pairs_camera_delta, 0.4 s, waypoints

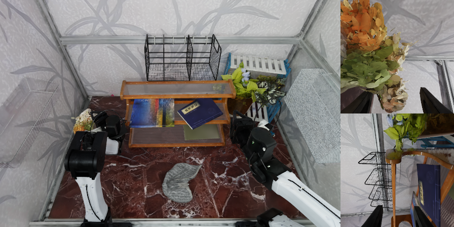R 252 15 759, -12 -69 71, 2 72 70, 44. L -368 23 954, -76 -44 48, -4 -70 -71, 70. Camera 885, 0 -64 -77

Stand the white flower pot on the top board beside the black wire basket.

R: position x=+0 y=+0 z=+0 rotation rx=-0.1 ry=+0.2 rz=+0.2 grip=+1 | L: position x=-9 y=-4 z=+13 rotation rx=+0.1 ry=+0.1 rz=+1.0 grip=-17
